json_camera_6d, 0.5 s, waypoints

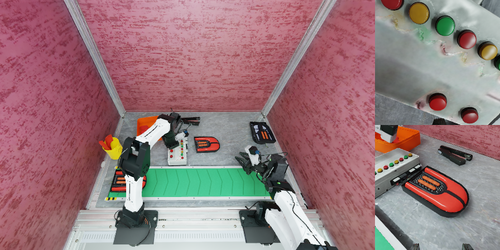R 274 164 800, -62 -36 70, 76 -51 40, 34. L -98 137 915, -1 64 77, 51 66 -54, 0. Camera 892, 1 -64 -77
{"right": {"position": [0.274, 0.164, 0.800], "rotation": [-0.212, -0.778, -0.592, 0.757, -0.514, 0.403], "gripper": 0.034}, "left": {"position": [-0.098, 0.137, 0.915], "rotation": [0.858, -0.392, 0.333, 0.514, 0.665, -0.542], "gripper": 0.000}}

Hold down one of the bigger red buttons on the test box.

{"right": {"position": [0.274, 0.164, 0.799], "rotation": [-0.213, -0.785, -0.581, 0.760, -0.507, 0.406], "gripper": 0.034}, "left": {"position": [-0.099, 0.150, 0.930], "rotation": [0.856, -0.391, 0.338, 0.517, 0.663, -0.542], "gripper": 0.000}}
